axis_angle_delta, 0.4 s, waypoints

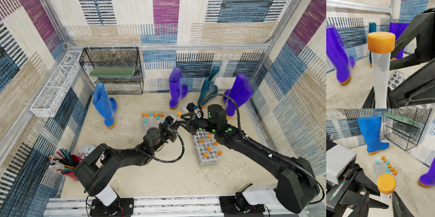R 328 -27 245, 46 82 -33, 87 -49 -1, 34. L 339 -17 202, 71 -70 -3, -70 -71 -1, 14. Camera -114 60 889, 62 0 -78, -2 -100 -1

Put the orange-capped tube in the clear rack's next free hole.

right position: 0.7 0.2 0.3; rotation: 0.70 -0.64 -0.31 1.7; gripper: 3.5
left position: 0.0 0.0 0.0; rotation: 0.68 0.73 -0.01 0.1; gripper: 0.8
